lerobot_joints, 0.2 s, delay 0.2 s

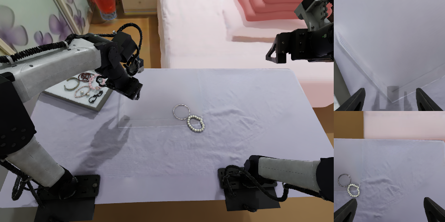R joints -12 77 99 -83 -5 -11, 281 -356 309, 50 -2 -87, 0 -100 2, 94. L joints -31 106 83 -59 4 2, 319 108 90, 9 -14 -99, -54 -84 6, 70. Camera -32 -6 617, 45 -5 -89, -5 -100 3
{"right_j1.pos": -12.4, "right_j2.pos": 77.1, "right_j3.pos": 99.1, "right_j4.pos": -82.7, "right_j5.pos": -5.3, "right_j6.pos": -11.1, "right_grip.pos": 100, "left_j1.pos": -30.7, "left_j2.pos": 106.1, "left_j3.pos": 83.1, "left_j4.pos": -58.7, "left_j5.pos": 4.0, "left_j6.pos": 1.8, "left_grip.pos": 75}

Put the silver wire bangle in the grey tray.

{"right_j1.pos": -12.4, "right_j2.pos": 77.1, "right_j3.pos": 99.1, "right_j4.pos": -82.7, "right_j5.pos": -5.3, "right_j6.pos": -11.1, "right_grip.pos": 100, "left_j1.pos": -45.2, "left_j2.pos": 117.7, "left_j3.pos": 98.0, "left_j4.pos": -59.2, "left_j5.pos": 9.7, "left_j6.pos": 32.5, "left_grip.pos": 94}
